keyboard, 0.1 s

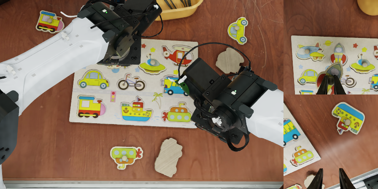R 166 781 178, 6 99 10, 87 -1 -50, 30. L -46 776 339, -4 96 28, 100 4 -1, 11. Camera 850, 1 96 30, 100 -1 0

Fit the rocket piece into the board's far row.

L> d6 f8 w5 i3 q7 x11
